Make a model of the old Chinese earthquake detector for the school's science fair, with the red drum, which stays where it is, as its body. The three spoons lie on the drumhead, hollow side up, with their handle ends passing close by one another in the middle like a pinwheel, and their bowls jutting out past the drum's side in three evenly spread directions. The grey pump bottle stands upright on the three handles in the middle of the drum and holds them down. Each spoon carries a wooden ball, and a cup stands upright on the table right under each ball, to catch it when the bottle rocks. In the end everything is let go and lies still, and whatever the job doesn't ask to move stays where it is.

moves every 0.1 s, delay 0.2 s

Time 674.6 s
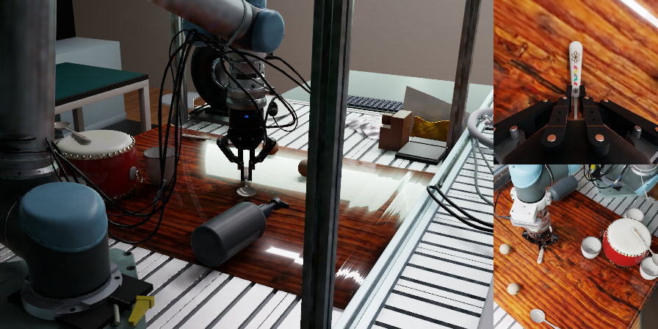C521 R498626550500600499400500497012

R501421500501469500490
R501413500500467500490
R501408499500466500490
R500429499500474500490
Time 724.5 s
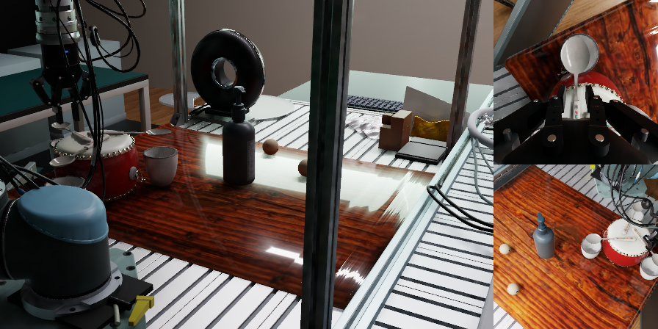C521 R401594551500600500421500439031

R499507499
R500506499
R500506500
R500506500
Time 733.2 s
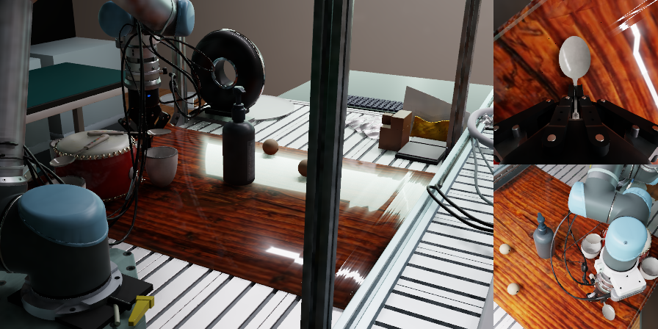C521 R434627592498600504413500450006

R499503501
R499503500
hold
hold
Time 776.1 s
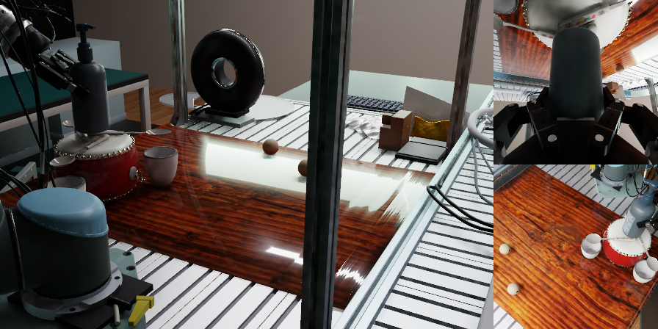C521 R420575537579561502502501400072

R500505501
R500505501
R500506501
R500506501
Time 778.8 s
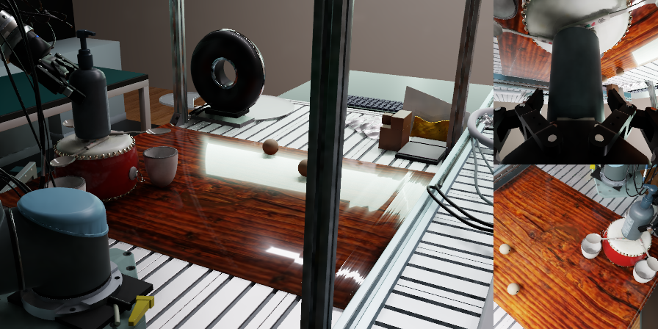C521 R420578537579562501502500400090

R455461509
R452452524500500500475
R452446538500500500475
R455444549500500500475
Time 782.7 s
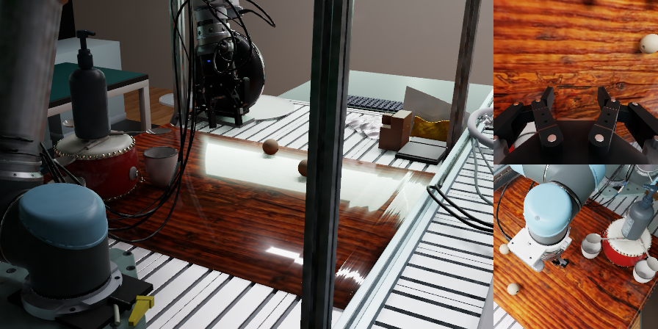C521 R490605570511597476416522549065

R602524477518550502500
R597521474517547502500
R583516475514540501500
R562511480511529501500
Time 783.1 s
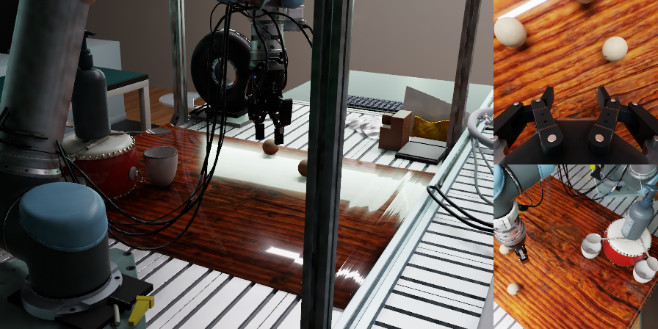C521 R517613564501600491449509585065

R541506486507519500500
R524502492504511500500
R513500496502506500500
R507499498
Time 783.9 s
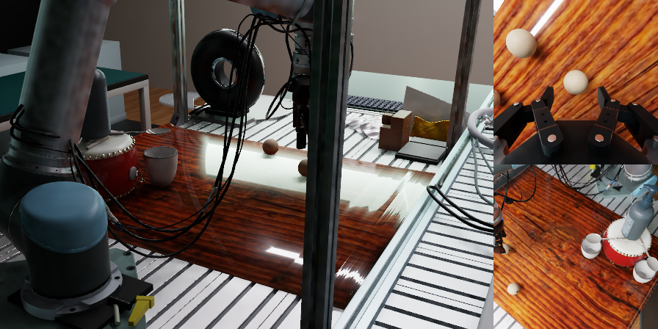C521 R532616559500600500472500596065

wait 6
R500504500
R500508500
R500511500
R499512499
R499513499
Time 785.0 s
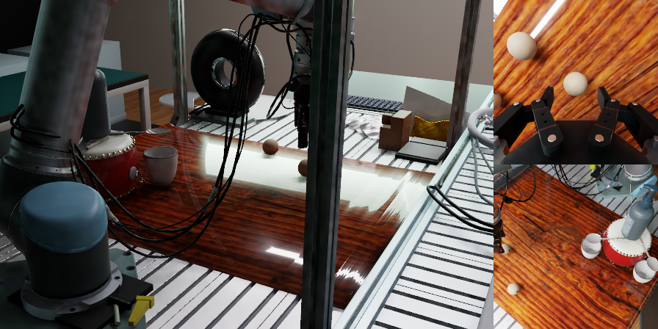C521 R533616559500600500473500596065

R499512499
R499512499
R499512499
R499511499
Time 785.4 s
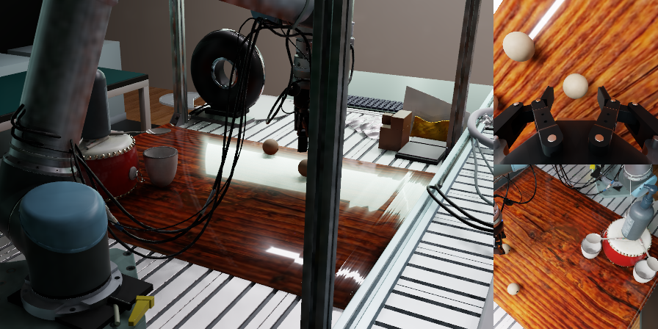C521 R533619559500600500473500596065

R499509499
R499509499
R499508499
R499508499
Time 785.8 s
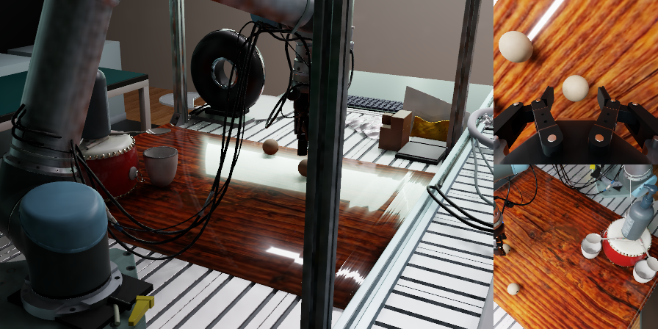C521 R533621559500600500473500596065

R499508499
R499507499
R499507499
R499507499
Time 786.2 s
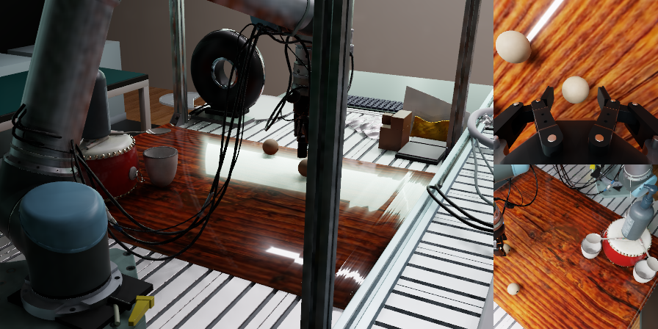C521 R533622559500600500473500596065

R499507499
R499506499
R499506499
R499506499
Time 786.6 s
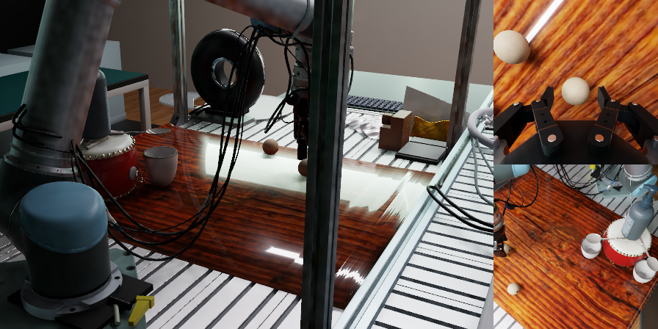C521 R533623559500600500473500596065

R499506499
R499506499
R499506499
R499505499
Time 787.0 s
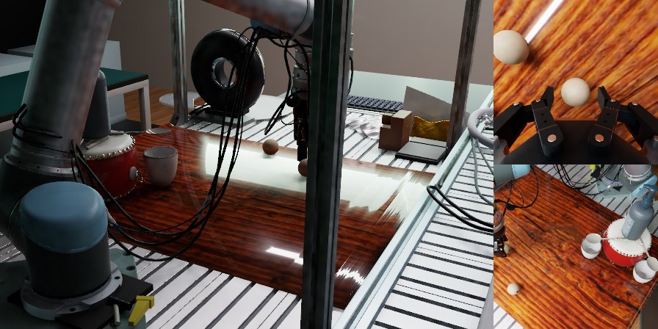C521 R533624559500600500473500596065

R499504499
R499503499500500500460
R499502499500500500460
R499502499500500500460
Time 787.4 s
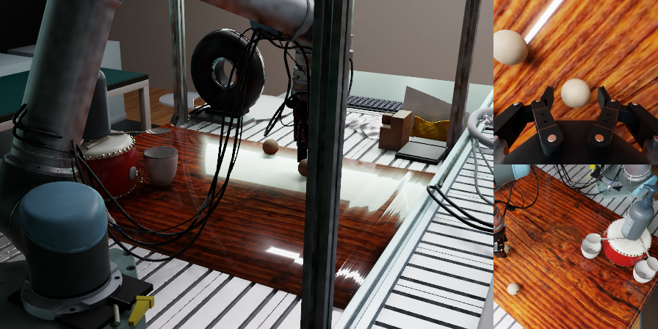C521 R533625559500600500473500596065

hold
R500500500500500500460
R500499500500500500460
R500499500500500500460
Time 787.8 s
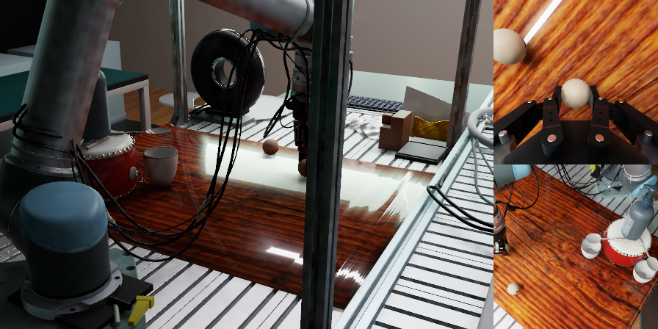C521 R532626559500600500473500596042

R500495500500500500460
R500491500
R500484500500503500490
R501478500500506500490
R501480501500506500490
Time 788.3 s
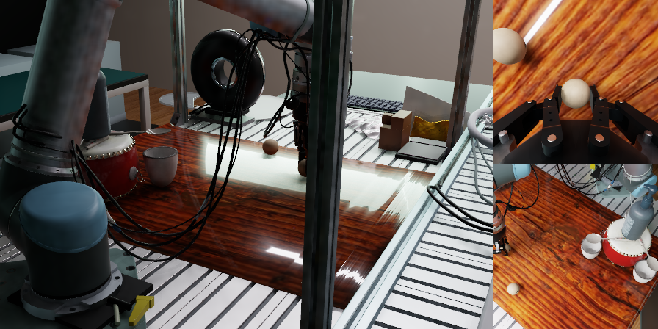C521 R532625559500600500473500596042

R501484501500505500490
R501489501
R501493501
R501495501
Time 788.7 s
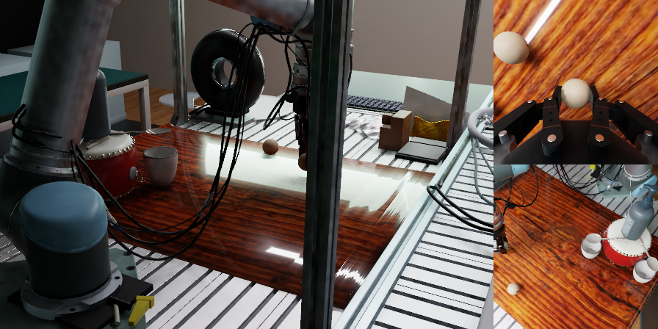C521 R532621559499600499477500597042

R501496501
R501496500
R500497500
hold
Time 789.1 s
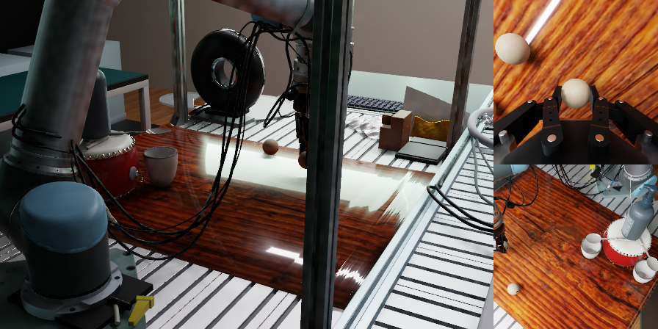C521 R533620559499600500478500597042

hold
hold
hold
hold
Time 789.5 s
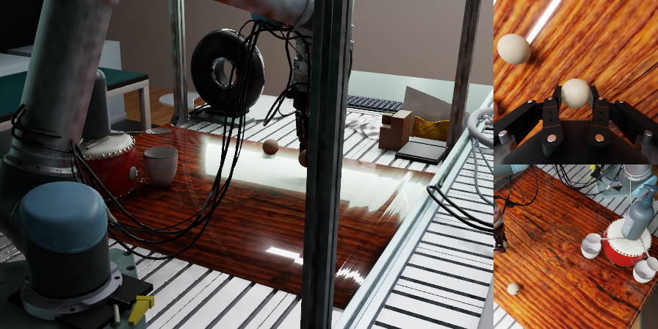C521 R532620559500600500478500597042

hold
R488495502
R456480507
R410459509
R361439505500501500490
R378447502
R353439490500502500490
R390456488
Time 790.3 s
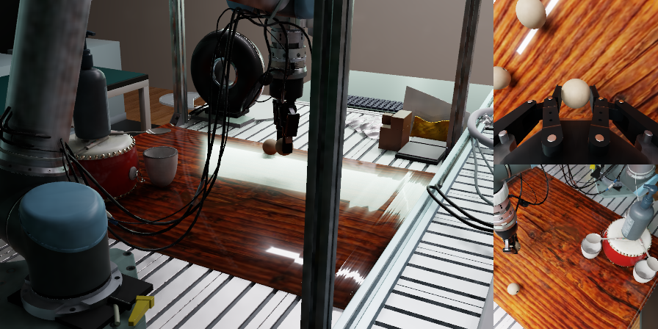C521 R510609562500600500478500598042

R370451474
R403465477
R389462464500502500490
R392464457
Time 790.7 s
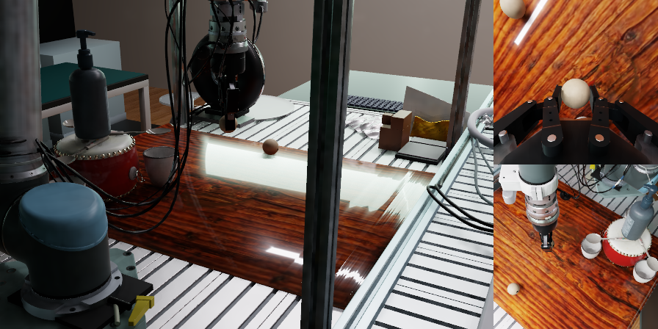C521 R484599560500600500479500598042

R406470458
R432479467
R458488478
R478494488
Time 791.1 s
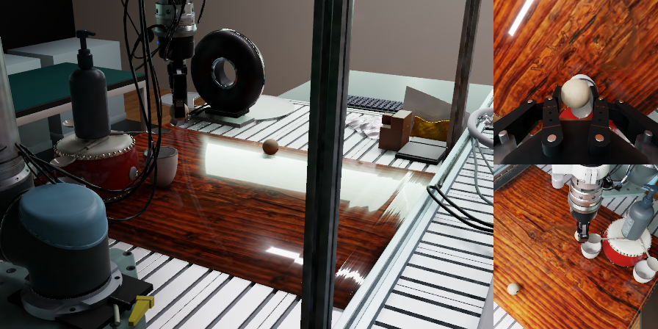C521 R459590552500600500480500598042

R489497494
R496499497
hold
R503501501
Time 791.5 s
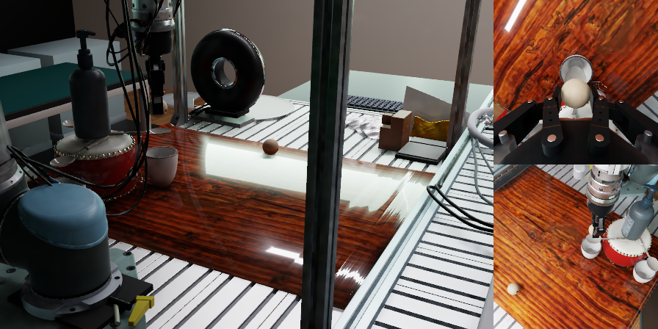C521 R450587548500600500481500598042

R504501502
R504501502
R504501502
R503501502
R502500502
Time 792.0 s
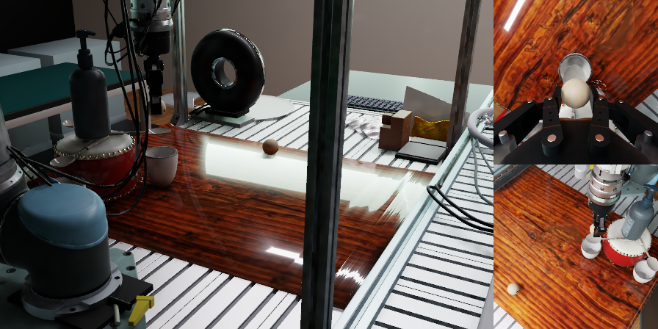C521 R450587547500600500481500598042

R501499502
hold
hold
hold
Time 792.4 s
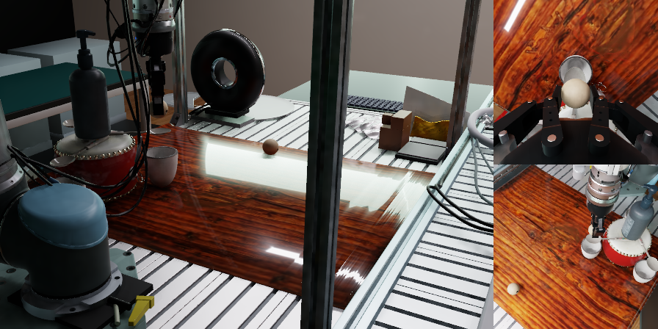C521 R451588548500600500481500598042

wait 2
R498504499
R498507499
R498510499
R499510499
R499510499
R499510500
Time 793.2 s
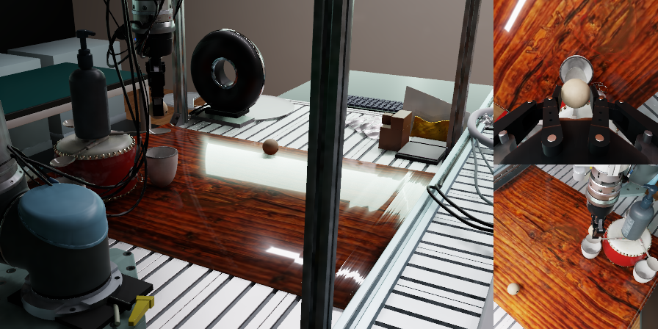C521 R450588548500600500481500598042

R499510500
R499510500
R500509499
R500508499
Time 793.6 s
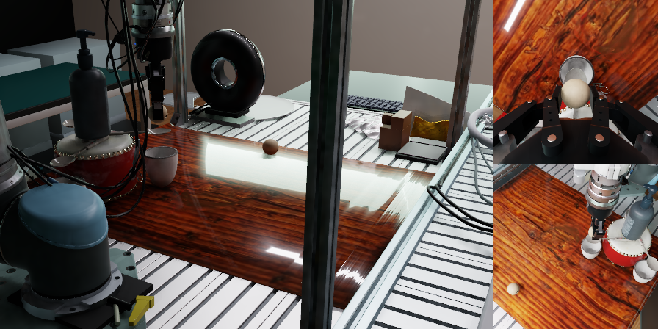C521 R450591548500600500481500598042

R500508499
R500507499
R500507499
R500507499
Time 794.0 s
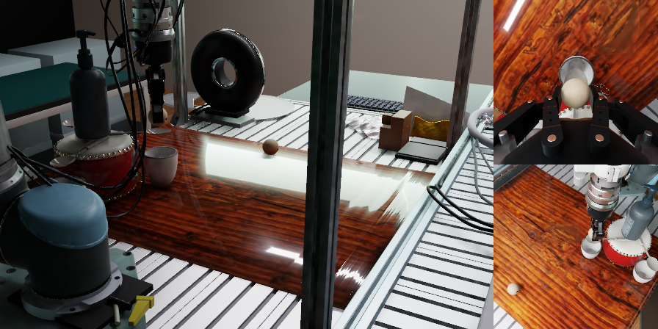C521 R450592548500600500481500598042

R500506499
R500506499
R500506499
R500506500
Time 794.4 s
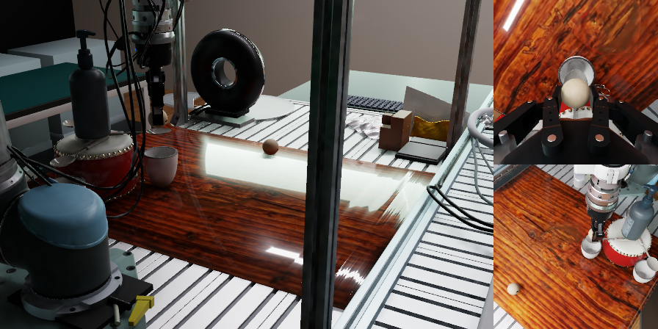C521 R450593548500600500481500598042

R500506500
R500506500
R500505499
R500505499
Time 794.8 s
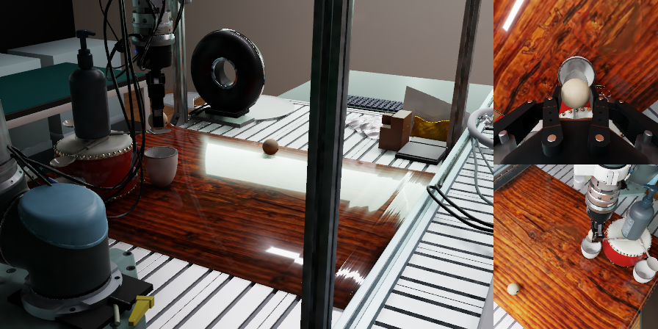C521 R450595548500600500481500598042

R500505499
R500505499
R500505499
R500504499
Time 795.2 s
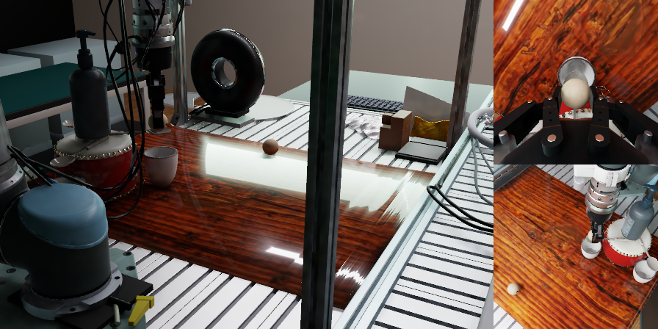C521 R450595548500600500481500598042

R500503499
R500502499
R500502499
hold
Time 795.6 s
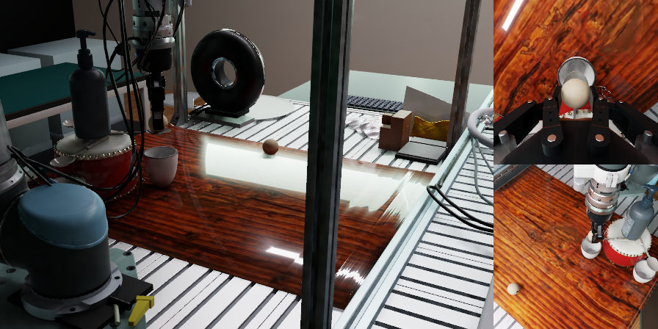C521 R450596548500600500481500598042

hold
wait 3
R500499501500500500515
R500499501500500500515
R500499501500500500515
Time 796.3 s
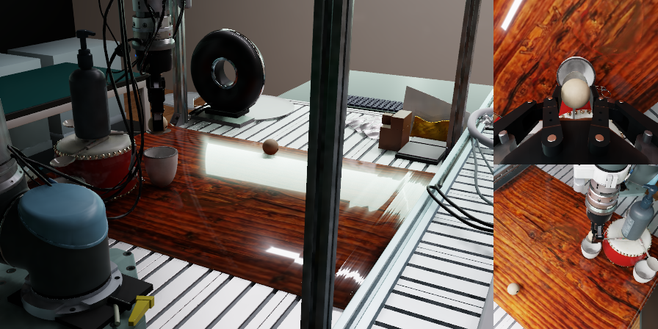C521 R450596548500600500481500598042

R500499501500500500515
R500498500500500500515
hold
R500495500
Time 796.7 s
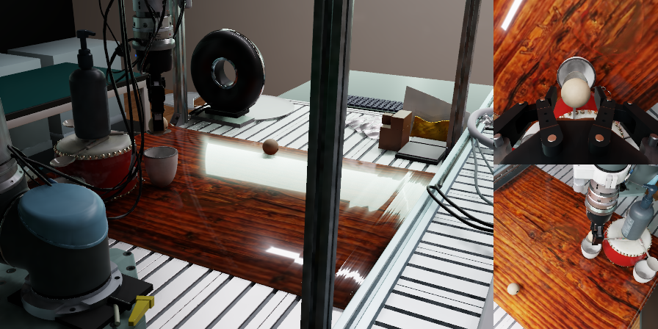C521 R450596548500600500481500598056

R500491500
R500481500
R500473500
R512462509500492500508
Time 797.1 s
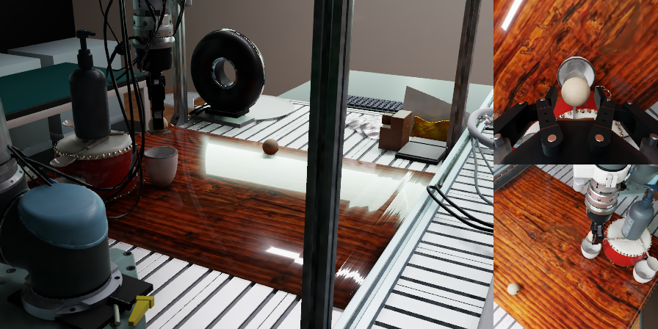C521 R450595548500600500481500598057

R524454519500484500508
R524462518500484500508
R519474515500487500508
R512485509500492500500
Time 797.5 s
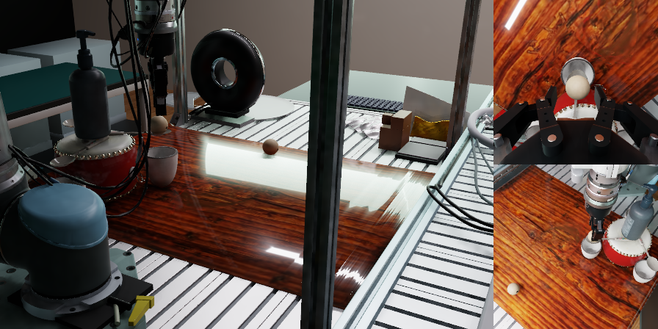C521 R453586551500600500473500596062

R506493504500496500500
R503497502
hold
hold
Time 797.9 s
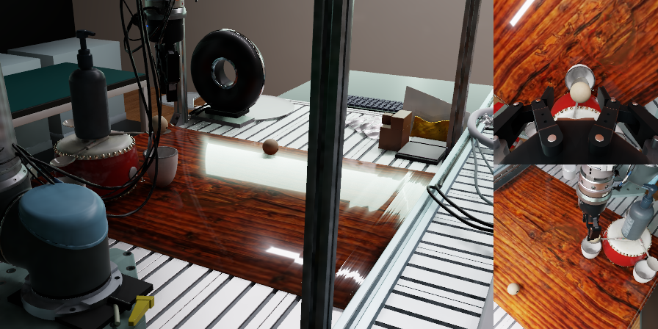C521 R456582553500600500467500594065

hold
hold
hold
R505502506
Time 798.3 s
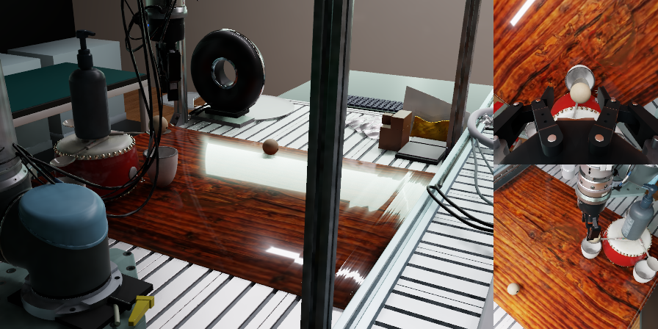C521 R456582553500600500467500594065

R520508523500498500500
R542517546500495500500
R569530571500492500500
R593546590500489500500
R579541575500491500500
R593554579500490500500
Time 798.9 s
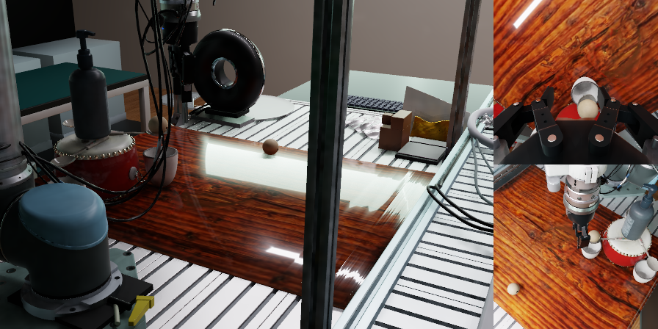C521 R468586565500600499462500593065

R600565577501490500500
R581554560501492500500
R586562557501491500500
R579561549500492500500
